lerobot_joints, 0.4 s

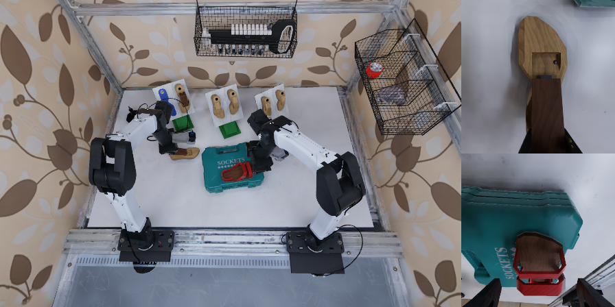R joints 32 101 78 -61 -16 109, 267 -85 120, -6 30 -95, -97 -24 -1, 74. L joints -9 110 79 -57 5 70, 356 239 66, 3 -10 -99, -98 -19 -1, 26. Camera -122 -27 947, 47 3 -88, 1 -100 -2
{"right_j1.pos": 31.6, "right_j2.pos": 100.6, "right_j3.pos": 77.7, "right_j4.pos": -60.9, "right_j5.pos": -16.3, "right_j6.pos": 109.1, "right_grip.pos": 78, "left_j1.pos": -8.8, "left_j2.pos": 109.7, "left_j3.pos": 78.9, "left_j4.pos": -56.7, "left_j5.pos": 5.4, "left_j6.pos": 70.3, "left_grip.pos": 27}

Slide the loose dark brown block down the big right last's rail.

{"right_j1.pos": 31.6, "right_j2.pos": 100.6, "right_j3.pos": 77.7, "right_j4.pos": -60.9, "right_j5.pos": -16.3, "right_j6.pos": 109.1, "right_grip.pos": 78, "left_j1.pos": -9.6, "left_j2.pos": 110.6, "left_j3.pos": 80.3, "left_j4.pos": -57.8, "left_j5.pos": 4.6, "left_j6.pos": 70.2, "left_grip.pos": 0}
